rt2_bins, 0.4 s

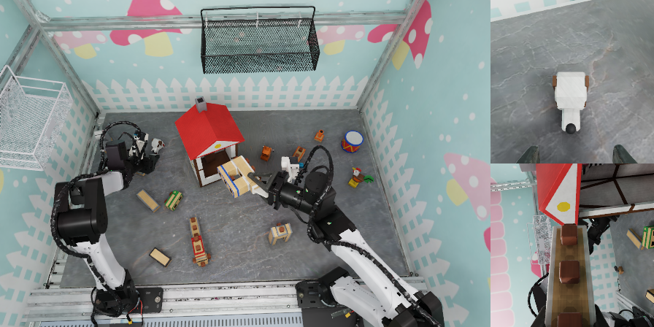R 258 -71 285, 49 86 -13, -13 -8 -99, 31. L 497 299 46, 75 -28 -60, -34 -94 2, 56. Camera -105 -27 986, 51 -3 -86, -3 -100 2

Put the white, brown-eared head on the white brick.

0 128 128 128 128 128 128 255 147 125 115 128 129 128 101
